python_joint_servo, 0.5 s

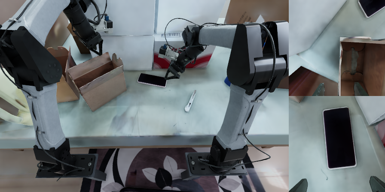R joints 8 114 89 -51 -28 -57, 412 -144 95, 14 50 -86, 93 -35 -6, 92. L joints -9 124 137 -93 6 39, 424 194 219, 16 -13 -98, -74 -67 -4, 44. Camera -87 -17 557, 60 0 -80, -1 -100 -1
right.servo_j([0.132, 1.996, 1.553, -0.897, -0.495, -1.000])
right.gripper.move(0.092)
left.servo_j([-0.161, 2.158, 2.390, -1.624, 0.099, 0.673])
left.gripper.move(0.044)

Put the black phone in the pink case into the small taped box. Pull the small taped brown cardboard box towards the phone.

right.servo_j([0.142, 2.037, 1.514, -0.789, -0.542, -1.064])
left.servo_j([-0.160, 2.151, 2.384, -1.619, 0.106, 0.672])
